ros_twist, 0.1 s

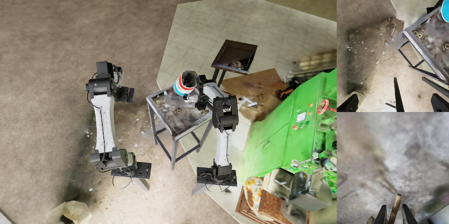R 414 -140 16, 5 -2 -100, 96 -26 5, 21. L 268 271 302, 47 -1 -88, -1 -100 1, 95. Camera -191 20 988, 50 3 -87, 8 -100 1

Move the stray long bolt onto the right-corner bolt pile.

right_twist: {linear: {x: -0.006, y: -0.004, z: -0.013}, angular: {x: 0.00, y: 0.00, z: 0.00}}
right_gripper: {position: 0.021}
left_twist: {linear: {x: 0.000, y: 0.000, z: 0.000}, angular: {x: 0.00, y: 0.00, z: 0.00}}
left_gripper: {position: 0.095}
